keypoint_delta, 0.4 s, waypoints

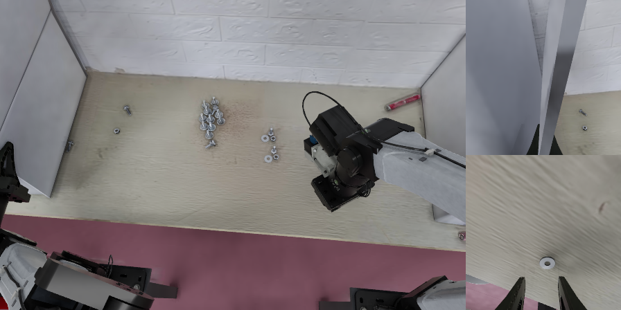R 184 666 201, -2 100 -2, 89 2 46, 36. L -426 504 249, 5 -2 100, 99 14 -4, 5. Camera 703, -4 91 41, 100 4 0

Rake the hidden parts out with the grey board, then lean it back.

R500500500504500502496500498 L501507500500504499509509499
